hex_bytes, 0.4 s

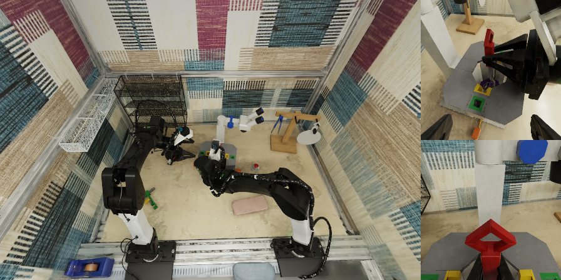R 28 691 501, 19 20 96, 98 -1 -19, 14. L -91 655 485, 87 48 11, 13 0 -99, 80. Camera 884, -1 77 63, 100 1 0

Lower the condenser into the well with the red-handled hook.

7E6801796800800800FFF800800800800800800248
